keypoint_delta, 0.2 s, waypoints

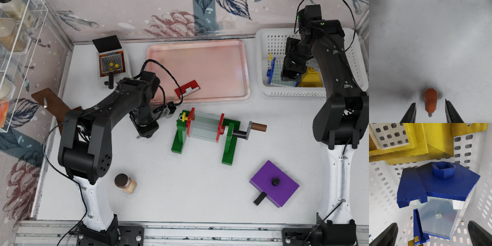R 284 812 556, -13 96 25, -23 21 -95, 90. L -208 882 360, -10 99 -11, 51 -4 -86, 35. Camera 905, -8 91 40, 100 8 0

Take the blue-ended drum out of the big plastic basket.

R501507496500504497498498486 L502473502507502504502500511
